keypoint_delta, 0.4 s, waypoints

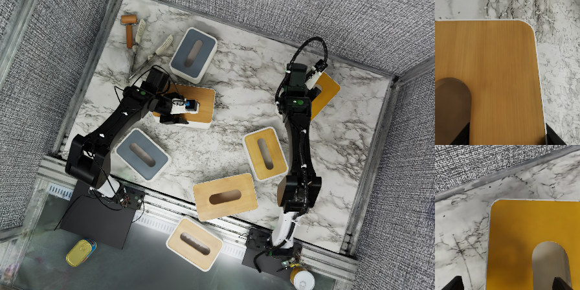R 311 1069 331, 48 72 49, 73 -1 -69, 69. L -108 1104 224, 63 76 -13, -11 -8 -99, 51. Camera 1199, 0 99 10, 100 0 0

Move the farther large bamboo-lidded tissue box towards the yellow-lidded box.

R500500500503500497497500503 L512472502514496528510487492
